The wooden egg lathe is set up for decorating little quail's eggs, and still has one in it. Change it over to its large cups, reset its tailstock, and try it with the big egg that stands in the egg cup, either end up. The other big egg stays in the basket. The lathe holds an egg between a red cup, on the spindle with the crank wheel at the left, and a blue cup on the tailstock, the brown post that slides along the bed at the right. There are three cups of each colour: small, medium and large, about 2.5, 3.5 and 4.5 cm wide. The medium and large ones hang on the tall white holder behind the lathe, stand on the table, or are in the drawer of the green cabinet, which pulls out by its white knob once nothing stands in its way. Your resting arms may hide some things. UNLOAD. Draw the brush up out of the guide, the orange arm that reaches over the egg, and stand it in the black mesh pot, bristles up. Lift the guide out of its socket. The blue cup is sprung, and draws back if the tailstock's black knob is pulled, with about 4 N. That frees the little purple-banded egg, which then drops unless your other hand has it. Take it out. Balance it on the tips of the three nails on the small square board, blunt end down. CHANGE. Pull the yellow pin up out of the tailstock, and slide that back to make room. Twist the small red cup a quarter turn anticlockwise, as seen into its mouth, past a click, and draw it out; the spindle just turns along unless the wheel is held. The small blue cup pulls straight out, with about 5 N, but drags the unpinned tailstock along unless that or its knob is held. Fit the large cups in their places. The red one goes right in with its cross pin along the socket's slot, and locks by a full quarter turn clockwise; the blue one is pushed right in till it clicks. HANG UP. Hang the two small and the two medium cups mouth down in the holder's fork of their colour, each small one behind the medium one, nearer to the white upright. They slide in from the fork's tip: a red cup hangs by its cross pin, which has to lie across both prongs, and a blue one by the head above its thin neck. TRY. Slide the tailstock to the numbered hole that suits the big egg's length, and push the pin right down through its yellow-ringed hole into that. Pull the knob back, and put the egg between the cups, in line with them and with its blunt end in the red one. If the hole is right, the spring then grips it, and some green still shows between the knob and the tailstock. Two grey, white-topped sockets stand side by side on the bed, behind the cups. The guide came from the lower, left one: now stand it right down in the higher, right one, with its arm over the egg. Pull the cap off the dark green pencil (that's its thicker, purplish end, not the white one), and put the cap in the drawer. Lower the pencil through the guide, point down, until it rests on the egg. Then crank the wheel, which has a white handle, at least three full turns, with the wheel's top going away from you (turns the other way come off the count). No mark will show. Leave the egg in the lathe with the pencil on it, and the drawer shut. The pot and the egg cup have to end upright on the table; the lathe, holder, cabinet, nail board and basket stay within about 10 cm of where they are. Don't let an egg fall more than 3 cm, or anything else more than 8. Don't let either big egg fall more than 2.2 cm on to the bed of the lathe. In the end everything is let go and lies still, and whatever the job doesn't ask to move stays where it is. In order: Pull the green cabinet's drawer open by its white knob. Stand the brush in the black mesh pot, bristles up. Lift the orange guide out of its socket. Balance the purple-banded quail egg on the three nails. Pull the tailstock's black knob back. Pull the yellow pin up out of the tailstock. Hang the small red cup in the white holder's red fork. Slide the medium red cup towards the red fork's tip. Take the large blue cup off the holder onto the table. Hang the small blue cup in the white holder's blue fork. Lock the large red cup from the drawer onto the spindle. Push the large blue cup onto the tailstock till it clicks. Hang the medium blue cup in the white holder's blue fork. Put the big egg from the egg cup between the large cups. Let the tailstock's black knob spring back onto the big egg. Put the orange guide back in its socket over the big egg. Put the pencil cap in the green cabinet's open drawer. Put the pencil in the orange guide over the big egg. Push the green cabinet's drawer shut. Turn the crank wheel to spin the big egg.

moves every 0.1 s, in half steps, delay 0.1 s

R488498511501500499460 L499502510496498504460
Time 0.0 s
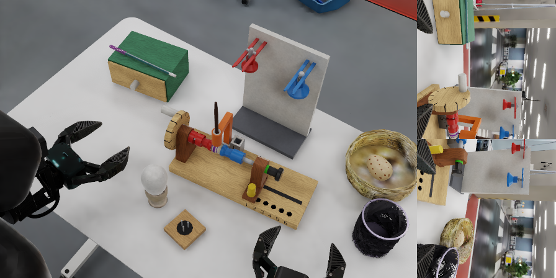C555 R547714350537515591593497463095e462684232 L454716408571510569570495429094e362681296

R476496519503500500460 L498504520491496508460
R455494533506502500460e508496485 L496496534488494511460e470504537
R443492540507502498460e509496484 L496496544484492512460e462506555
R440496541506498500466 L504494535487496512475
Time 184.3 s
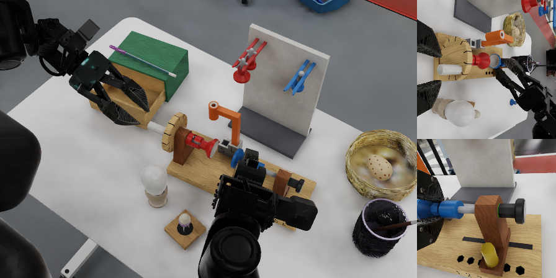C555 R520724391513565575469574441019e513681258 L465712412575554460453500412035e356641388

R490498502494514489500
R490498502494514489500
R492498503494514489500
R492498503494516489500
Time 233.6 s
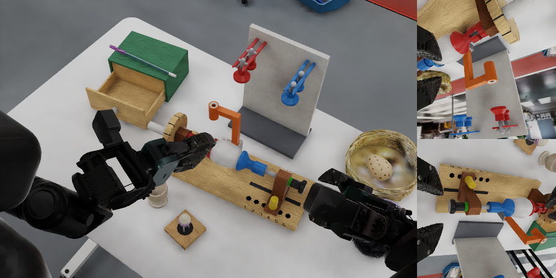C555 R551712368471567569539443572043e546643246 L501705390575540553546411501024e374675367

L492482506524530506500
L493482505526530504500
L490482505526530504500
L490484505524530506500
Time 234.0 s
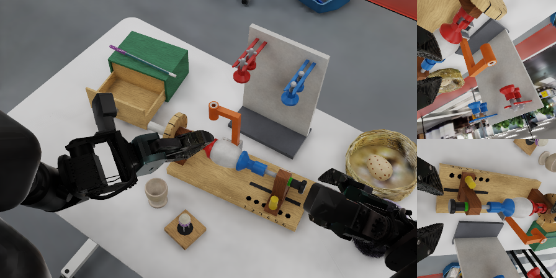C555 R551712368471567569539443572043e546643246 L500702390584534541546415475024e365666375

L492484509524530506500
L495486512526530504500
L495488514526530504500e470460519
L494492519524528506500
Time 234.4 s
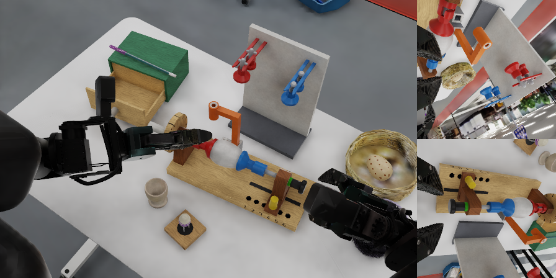C555 R551712368471567569539443572043e546643246 L500700391591531528541422453024e359658380

L496488526526528504500
L499488526526528504500
L497490527526528504500
L499490523526530504500
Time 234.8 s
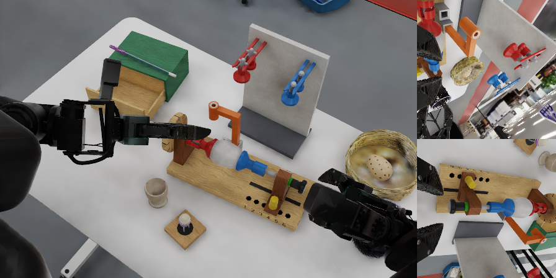C555 R551712368471567569539443572043e546643246 L500698393595529513530433433024e357651383

L496492523527528505500
L497492524527528505500
L496492523526528504500
L497492524526528504500
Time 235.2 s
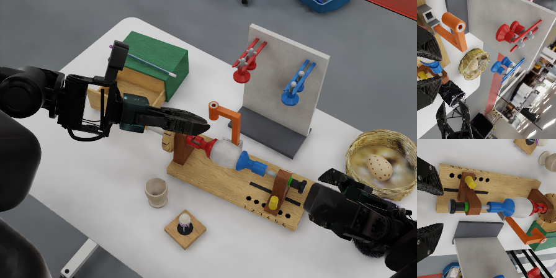C555 R551712368471567569539443572043e546643246 L500696396595531498515447416024e357645387

L496494523526530504500
L499492523526530504500
L500492521526528504500
L503492521526528504500
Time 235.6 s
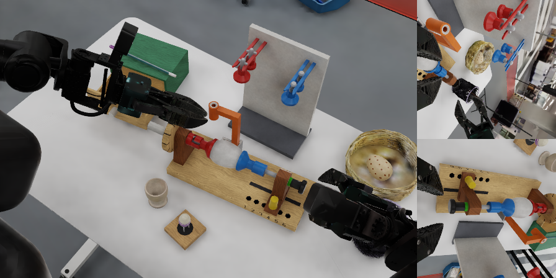C555 R551712368471567569539443572043e546643246 L499695400592535483497464407024e361642390

L503494521524530506500
L509498526524530506500
L515500532526528504500e545500513
L518506531524526503500e549504511
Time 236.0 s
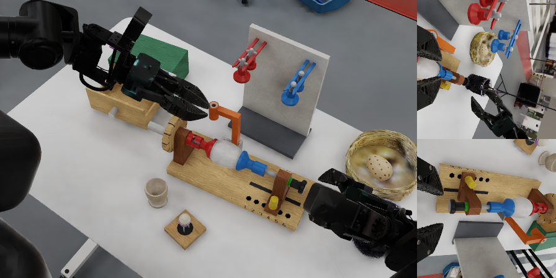C555 R551712368471567569539443572043e546643246 L500695403585543470477481405024e368639393

L517502529520522502500
L513502525516518503500
L510502519513514503500
L510502516511512502500
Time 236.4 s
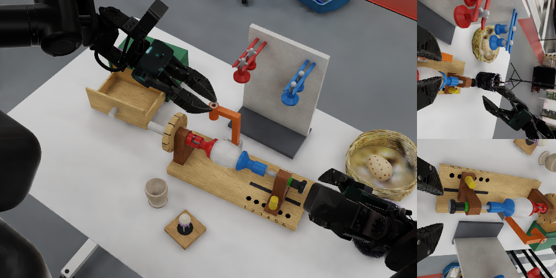C555 R551712368471567569539443572043e546643246 L503696408580549464464492407024e376639395

L509504514510512501500
L509504514510512501500
L505504510507508501500
L505502510506506502500
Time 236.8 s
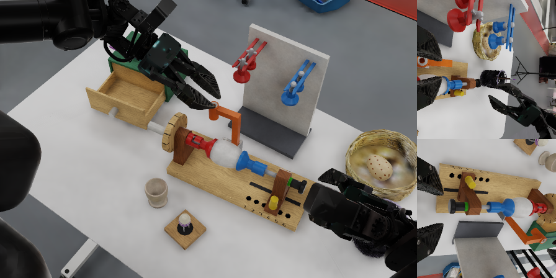C555 R551712368471567569539443572043e546643246 L504697410577551461456497410024e381639395

L505504510507508501500
L506500505506506500500
hold
hold
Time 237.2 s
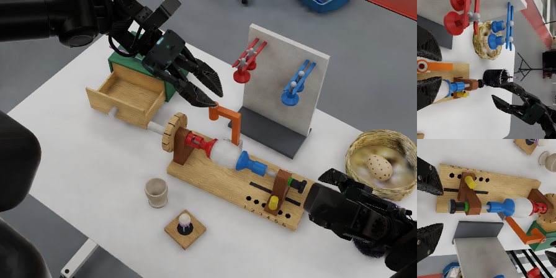C555 R551712368471567569539443572043e546643246 L505697411575553460453500412024e384639396

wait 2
L505508497
L511514496
L521526492
L526536488
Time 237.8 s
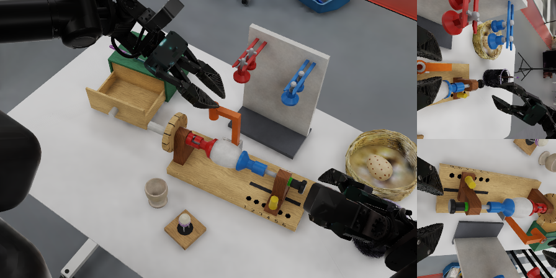C555 R551712368471567569539443572043e546643246 L508700410575553460453500412024e387640395

L515526489
L514520491
L519518493
L522520487
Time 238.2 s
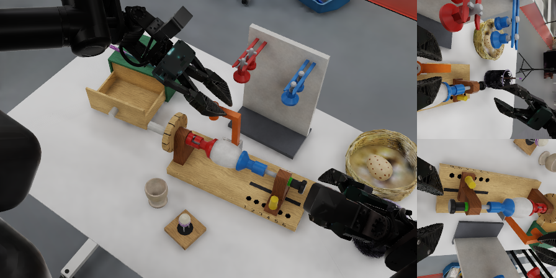C555 R551712368471567569539443572043e546643246 L512704408575553460453500412024e391642394

L511514494
L508512497
L510510495
L511512491
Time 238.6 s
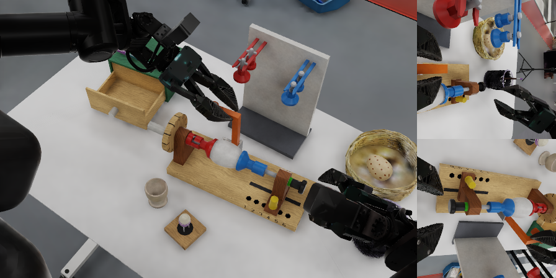C555 R551712368471567569539443572043e546643246 L514705408575553460453500412024e393643394

L511512494
L507510495
L507506495
L507508495
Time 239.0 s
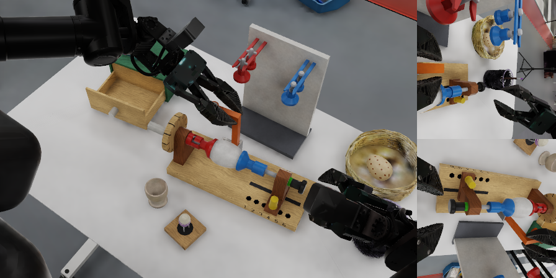C555 R551712368471567569539443572043e546643246 L516707407575553460453500412024e395644393

L504506496500498500476
L501506499500498500476
L499504499500500500483
L499504499499500501487
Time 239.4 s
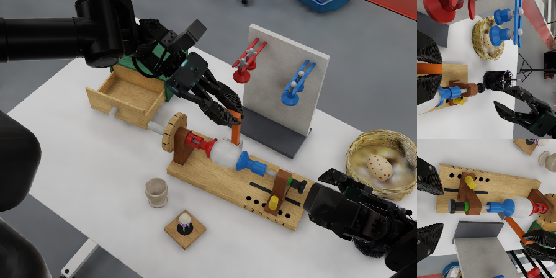C555 R551712368471567569539443572043e546643246 L517707406575553461454501411014e395644393

L499504499499500501487
L499502499500500500487
hold
L497502500
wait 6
L499498499
L500496500
L500490500
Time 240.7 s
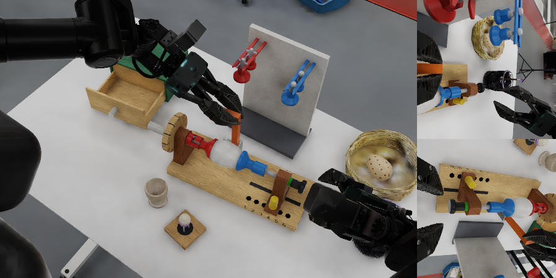C555 R551712368471567569539443572043e546643246 L516707406575553461454501411014e395644393

L500484500
L501482501
L500500500
L500500500500500500490
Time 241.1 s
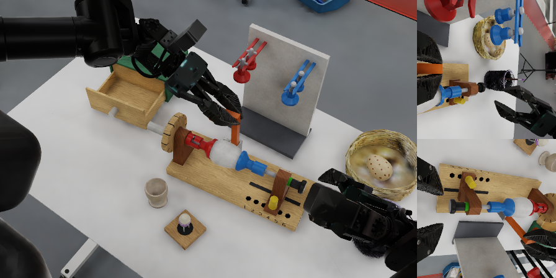C555 R551712368471567569539443572043e546643246 L516707406575554461454500411014e395644393

hold
hold
hold
hold
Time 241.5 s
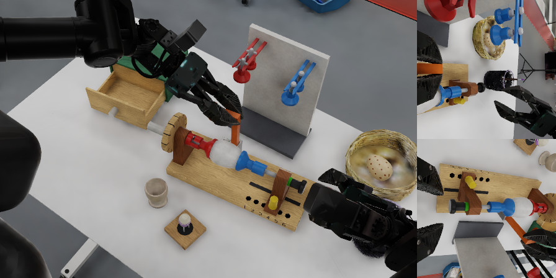C555 R551712368471567569539443572043e546643246 L516707406575554461454500411014e395644393

L501498501
L503498503
L504498501
L503498503
L501498501
L503498500
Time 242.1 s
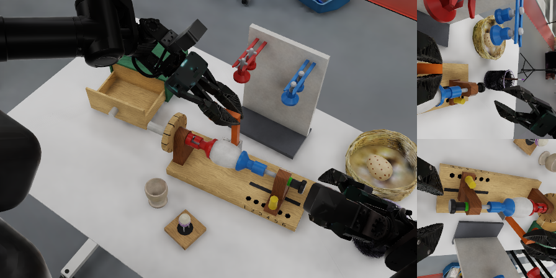C555 R551712368471567569539443572043e546643246 L516707406575554461454500411014e395644393

L501498501
L501498501
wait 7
L503498500
L503498500500500497490
L503496500498502496490
L503494500
L503492500
L501486499
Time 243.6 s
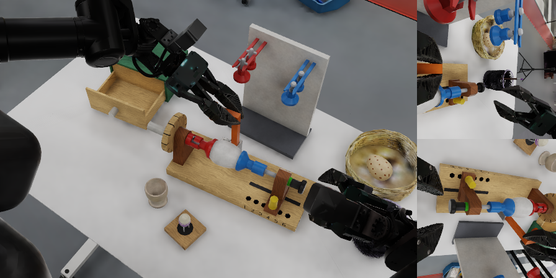C555 R551712368471567569539443572043e546643246 L516707406575553460453500412014e396644393

L501480499
L500478500
L501480501
L503480500
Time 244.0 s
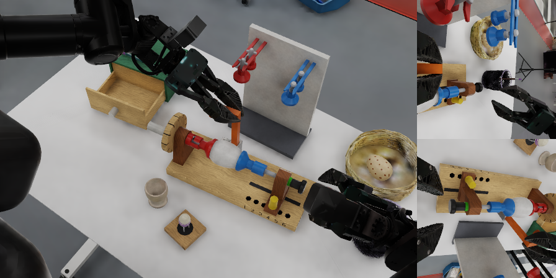C555 R551712368471567569539443572043e546643246 L516705406575553460453500412014e395643394

L501482499
L501480499
L501480499
L503482500
